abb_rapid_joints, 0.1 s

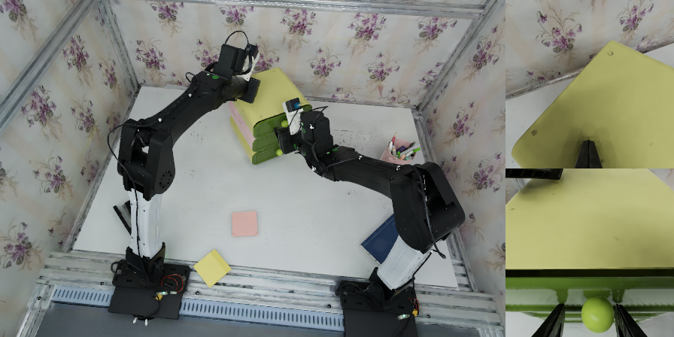R joints 34 100 61 13 3 2, 426 -24 178, 78 46 -43, 51 -86 -1, 43. L joints -22 114 105 -28 -1 0, 530 89 239, 74 -29 -61, -37 -93 -1, 0. Camera -196 28 875, 56 3 -83, 9 -100 2
T_ROB_R: MoveAbsJ [34.1,100.1,61.0,13.1,2.8,2.2], vmax, fine, tool0;
T_ROB_R: g_MoveTo 42.6;
T_ROB_L: MoveAbsJ [-21.9,114.5,104.9,-27.6,-0.7,0.4], vmax, fine, tool0;
T_ROB_L: g_MoveTo 0.0;

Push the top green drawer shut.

T_ROB_R: MoveAbsJ [33.8,96.6,58.4,18.3,2.7,1.6], vmax, fine, tool0;
T_ROB_R: g_MoveTo 42.9;
T_ROB_L: MoveAbsJ [-22.1,115.3,105.2,-29.9,-0.8,0.1], vmax, fine, tool0;
T_ROB_L: g_MoveTo 0.5;
